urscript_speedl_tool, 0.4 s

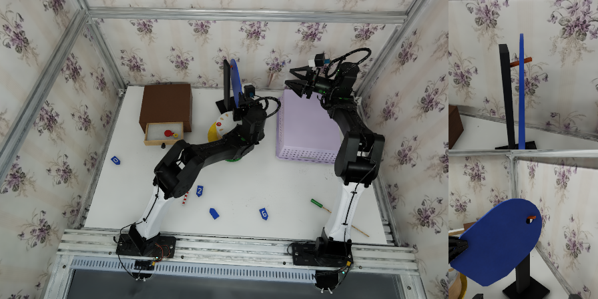R 235 670 692, -92 0 39, 39 2 92, 56. L 58 714 645, -21 1 98, 98 2 21, 4. Camera 950, -1 86 50, 100 1 0

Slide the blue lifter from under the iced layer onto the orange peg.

speedl(in_tool([0.000, 0.000, 0.000, 0.00, 0.00, 0.00]), a=5) # right
rq_move(97) # right
speedl(in_tool([-0.001, 0.000, -0.002, 0.00, 0.00, 0.00]), a=5) # left
rq_move(255) # left
